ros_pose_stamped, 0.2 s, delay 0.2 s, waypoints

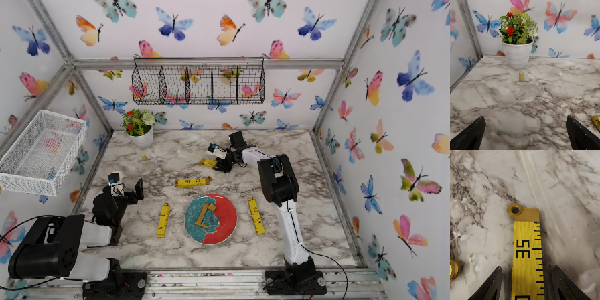R 501 -29 17, 24 65 -72, 95 -32 3, 55. L 345 320 116, 97 1 -23, 2 -100 4, 93. Camera -121 -63 884, 63 -1 -77, -1 -100 0
right_pose: {position: {x: 0.5014, y: -0.0293, z: 0.0174}, orientation: {x: -0.750, y: -0.543, z: -0.314, w: 0.208}}
right_gripper: {position: 0.0547}
left_pose: {position: {x: 0.3447, y: 0.3195, z: 0.1155}, orientation: {x: 0.783, y: 0.019, z: 0.622, w: 0.011}}
left_gripper: {position: 0.0928}

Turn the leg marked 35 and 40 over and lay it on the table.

right_pose: {position: {x: 0.5010, y: -0.0297, z: 0.0182}, orientation: {x: -0.752, y: -0.541, z: -0.314, w: 0.209}}
right_gripper: {position: 0.0370}
left_pose: {position: {x: 0.3447, y: 0.3196, z: 0.1156}, orientation: {x: 0.783, y: 0.019, z: 0.622, w: 0.011}}
